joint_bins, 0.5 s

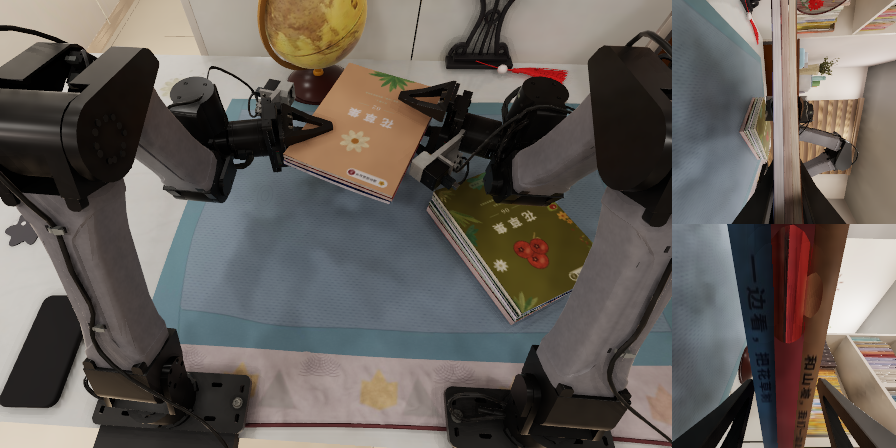R joints -1 119 48 71 -72 -93, 413 -76 142, 34 94 1, -3 0 100, 67. L joints -3 118 45 76 77 -90, 374 49 140, 17 -99 -1, -3 -1 100, 18. Camera -35 -2 548, 51 5 -86, 6 -100 -2

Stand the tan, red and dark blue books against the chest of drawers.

129 128 128 127 129 127 70 128 128 128 128 128 128 0
